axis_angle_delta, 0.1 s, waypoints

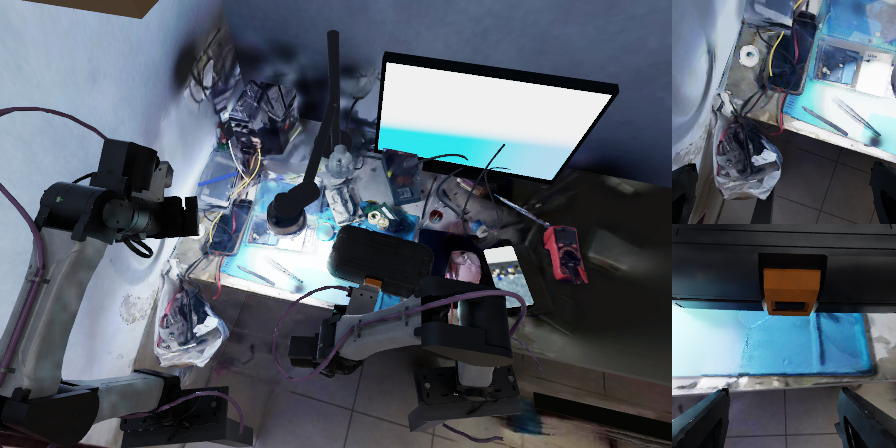R 159 -101 71, 67 -28 -68, -36 -93 3, 57. L 277 249 320, 48 -2 -88, 0 -100 2, 90. Camera -136 -35 937, 53 -3 -85, -8 -100 -2

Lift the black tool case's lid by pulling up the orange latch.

right position: 1.6 -0.6 -2.4; rotation: 0.04 -0.91 -0.41 3.7; gripper: 5.6
